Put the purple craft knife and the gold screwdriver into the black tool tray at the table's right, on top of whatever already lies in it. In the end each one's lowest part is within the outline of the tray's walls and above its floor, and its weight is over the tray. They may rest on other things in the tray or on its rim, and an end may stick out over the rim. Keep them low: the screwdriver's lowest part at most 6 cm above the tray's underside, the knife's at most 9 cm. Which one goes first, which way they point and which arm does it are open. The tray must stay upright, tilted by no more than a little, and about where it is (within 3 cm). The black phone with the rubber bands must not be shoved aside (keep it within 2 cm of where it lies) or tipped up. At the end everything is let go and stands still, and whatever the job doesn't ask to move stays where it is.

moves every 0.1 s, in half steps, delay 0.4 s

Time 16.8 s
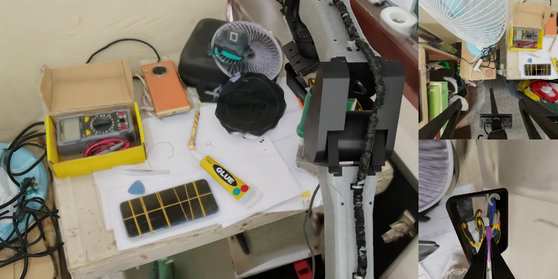C553 R561653409538589526585455527007 L419603308487589543595499531093

hold
hold
R506506500
R510510500
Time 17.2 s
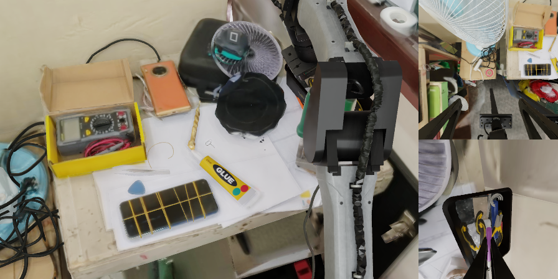C553 R562656409539589525585455528007 L419603308487589543595499531093

R511510499
R512506501
R510504502
R507500504
R505498505
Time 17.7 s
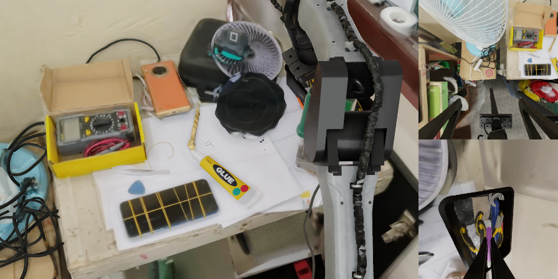C553 R562657409539589524585455528007 L419603308487589543595499531093

R501498504
R499498504
R499500504
R500500500500500500494
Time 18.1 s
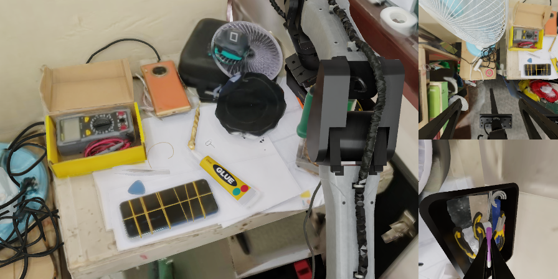C553 R564660409539589523585455528007 L419603308487589543595499531093

R500500500
hold
hold
R496500499
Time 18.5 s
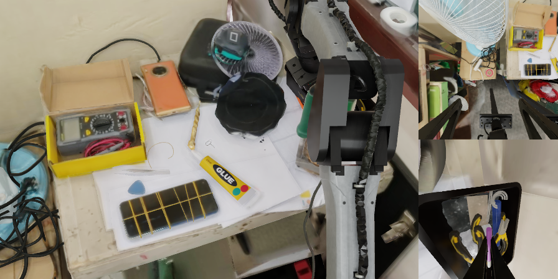C553 R565662409541588523584454529007 L419603308487589543595499531093

R496500499
R496500499500500502515
R496500499500500502515
R496500499500500502512
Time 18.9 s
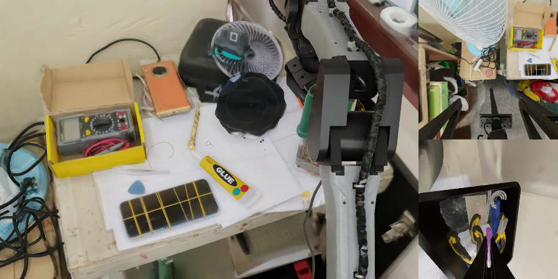C553 R566662409541588523584453529007 L419603308487589543595499531093

R496500499
R496500499
R496500501
R490482498500500500500
R485464494503498497500
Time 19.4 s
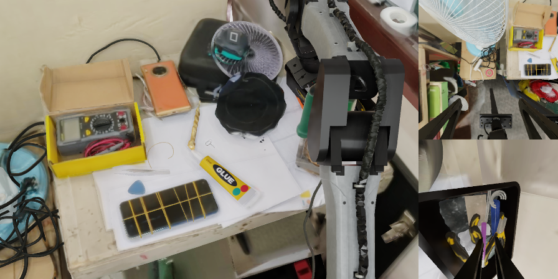C553 R566662409541588523584453529020 L419603308487589543595499531093

R466432487503500495500
R452402478506502491500
R431388472509504496500
R420394466510506502500
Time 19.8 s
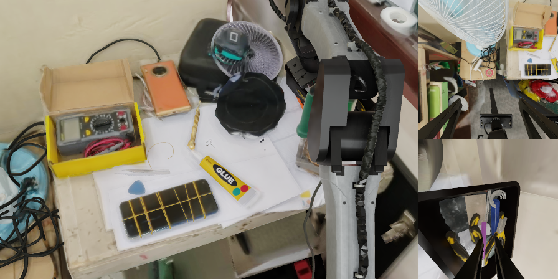C553 R566662409541588523584453529020 L419603308487589543595499531093

R422398458508510508500
R453416466509512506500
R448430462508514510500
R437442455504516516500
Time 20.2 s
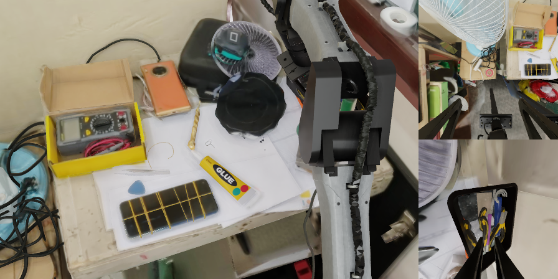C553 R558655407543588522583452530020 L419603308487589543595499531093

R417442453505516520500
R431444464508512518500
R428456459508512518500
R428460457507516520500
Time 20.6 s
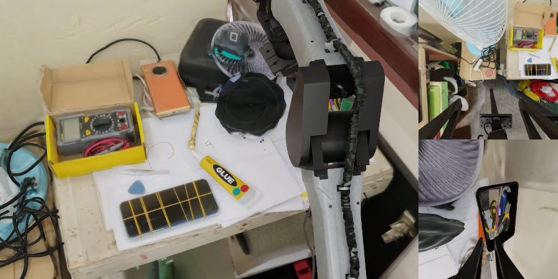C553 R550649403541589521585455526020 L419603308487589543595499531093

R419460453509518523500
R431460464508514518500
R427468463507514520500
R427474463507518520500
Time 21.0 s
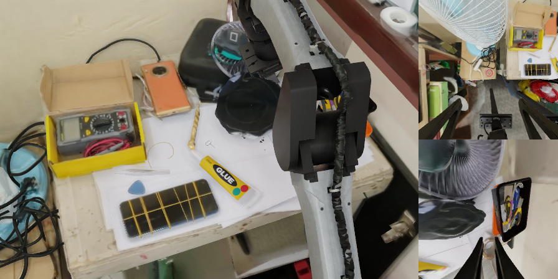C553 R539647398535592519590461522020 L419603308487589543595499531093

R416476458509520523500
R432472469510516519500
R428476474511518521500
R425480479513520524500
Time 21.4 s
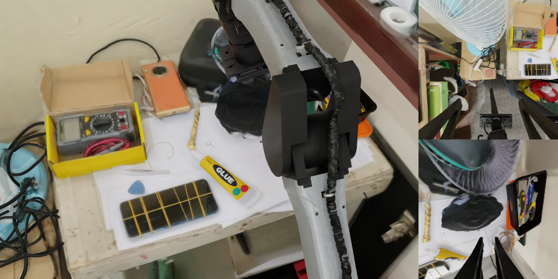C553 R528647394529594517594469516020 L419603308487589543595499531093

R415488477512524528500
R431482481511518521500
R434496492512520526500
R442508500514522528500
